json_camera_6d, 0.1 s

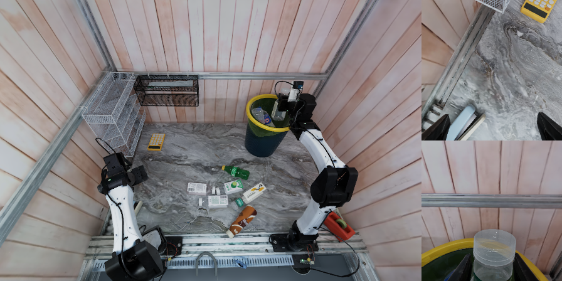R 367 -225 841, -3 -74 67, 100 -2 2, 40. L -357 171 771, -25 15 96, 88 -37 29, 90. Camera 895, 1 -62 -78
{"right": {"position": [0.367, -0.225, 0.841], "rotation": [0.002, -0.672, -0.740, 1.000, -0.022, 0.022], "gripper": 0.040}, "left": {"position": [-0.357, 0.171, 0.771], "rotation": [-0.399, -0.916, 0.039, 0.883, -0.373, 0.286], "gripper": 0.090}}

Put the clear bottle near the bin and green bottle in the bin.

{"right": {"position": [0.368, -0.223, 0.845], "rotation": [-0.001, -0.683, -0.730, 1.000, -0.021, 0.018], "gripper": 0.000}, "left": {"position": [-0.356, 0.171, 0.771], "rotation": [-0.399, -0.916, 0.040, 0.883, -0.372, 0.285], "gripper": 0.091}}
